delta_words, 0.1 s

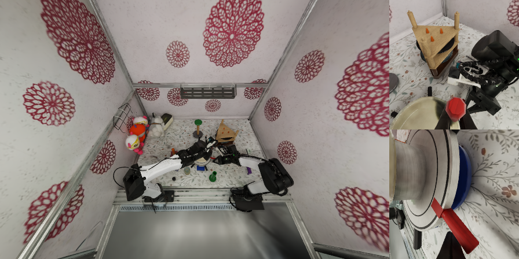R 155 846 365, -76 63 12, 64 71 30, 0. L 110 663 377, 67 50 54, 63 -1 -77, 12. Camera 897, 0 77 64, 100 1 0

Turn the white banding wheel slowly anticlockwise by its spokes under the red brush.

R right 5 up 2 away 21 tipaway 15 ccw 10 L close 12
